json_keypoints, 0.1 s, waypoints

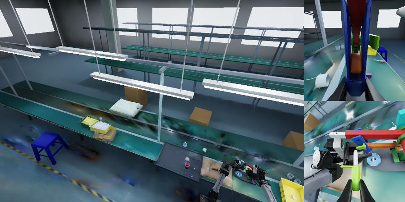R 318 -145 246, 77 28 -58, -4 -88 -47, 14. L 422 -148 147, -6 -100 7, -100 6 0, 29. Camera -861 589 1754, 80 25 -54, 30 -95 0
{"right": {"points": [225.7, -178.3, 315.2, 318.3, -130.1, 253.6, 316.8, -160.1, 237.5]}, "left": {"points": [429.4, -28.2, 138.6, 397.5, -146.1, 147.3, 446.3, -149.2, 147.3]}}

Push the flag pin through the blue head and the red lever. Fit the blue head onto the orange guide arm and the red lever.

{"right": {"points": [231.6, -177.3, 317.7, 323.5, -139.0, 249.9, 322.2, -156.8, 241.0]}, "left": {"points": [429.9, -28.3, 137.8, 411.9, -147.0, 147.3, 431.9, -148.3, 147.3]}}
